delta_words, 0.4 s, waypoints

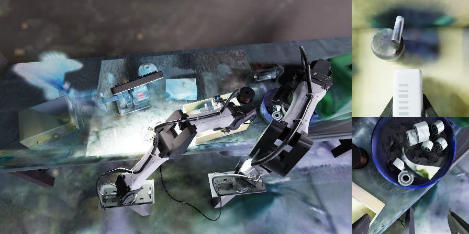R 439 642 456, 26 91 32, 79 0 -61, 91. L 174 797 484, -15 81 56, 96 -1 28, 27. Camera 854, -2 84 54, 100 2 0

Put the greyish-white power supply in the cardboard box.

R right 0 open 1 L left 4 down 26 near 5 tipnear 2 ccw 1 tipleft 1 close 27
